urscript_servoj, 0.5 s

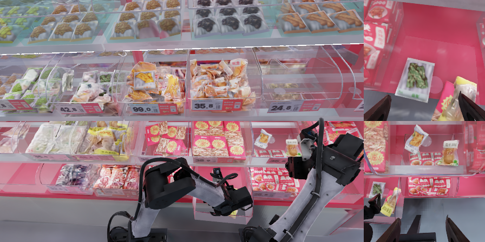R joints -48 46 67 -81 -27 -38, 161 -313 162, 64 -3 -77, -4 -100 0, 55. L joints -74 113 59 -23 -46 -74, 214 -62 -83, 74 4 -67, 9 -100 4, 87. Camera -240 34 750, 74 5 -67, 2 -100 -6
servoj([-0.8356, 0.8051, 1.1699, -1.4174, -0.4660, -0.6576]) # right
rq_move(101) # right
servoj([-1.2974, 1.9795, 1.0277, -0.3959, -0.8025, -1.3002]) # left
rq_move(15) # left

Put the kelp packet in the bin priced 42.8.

rq_move(102) # right
servoj([-1.2820, 1.9927, 0.9797, -0.3929, -0.8004, -1.2897]) # left
rq_move(14) # left
